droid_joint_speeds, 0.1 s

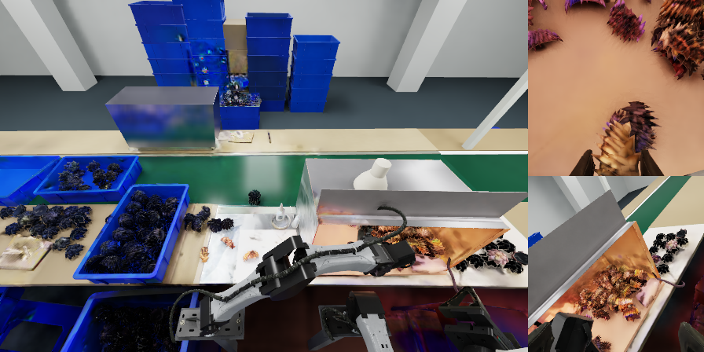R joints -2 8 85 -91 41 36, -55 -340 369, 71 -68 -17, -67 -59 -45, 93. L joints -79 135 118 -53 -34 -60, 196 -272 104, 61 -17 -78, -23 -97 3, 36. Camera -129 73 805, 71 -2 -71, -2 -100 1

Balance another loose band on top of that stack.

[0.00, 0.00, 0.00, 0.00, 0.00, 0.00, 0.00, 0.02, 0.11, 0.12, 0.09, 0.02, 0.17, 0.89]
